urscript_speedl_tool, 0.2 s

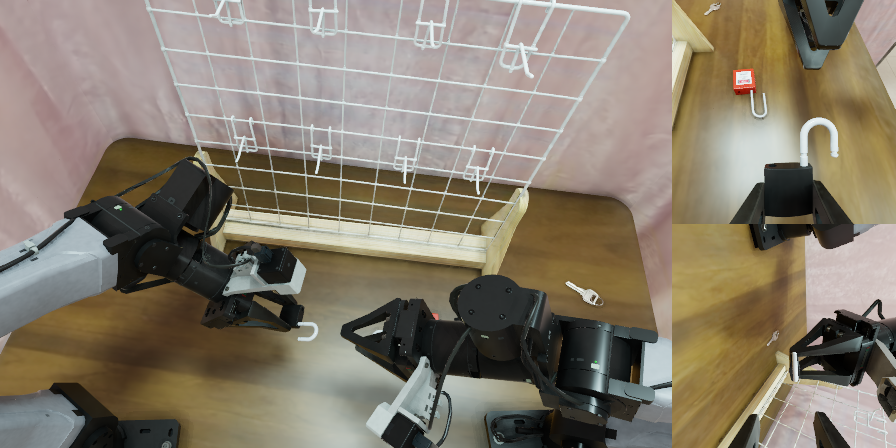R 28 548 177, -87 45 22, -42 -89 15, 39. L -66 579 221, 75 63 -21, -22 -7 -97, 31. Camera 720, 0 85 52, 100 0 0

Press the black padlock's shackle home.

speedl(in_tool([-0.001, -0.002, 0.010, 0.03, 0.00, -0.01]), a=5) # right
rq_move(150) # right
speedl(in_tool([0.012, 0.005, 0.008, -0.02, 0.02, 0.01]), a=5) # left
rq_move(197) # left
